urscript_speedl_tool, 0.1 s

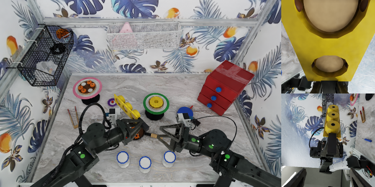R 82 581 273, -95 -5 31, -4 100 3, 76. L 2 587 317, 86 6 51, 4 -100 5, 22. Camera 874, 0 78 62, 100 -1 0

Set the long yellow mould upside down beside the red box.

speedl(in_tool([0.004, 0.002, -0.001, 0.00, 0.00, 0.00]), a=5) # right
rq_move(45) # right
speedl(in_tool([0.000, -0.010, 0.000, 0.00, 0.00, 0.00]), a=5) # left
rq_move(255) # left
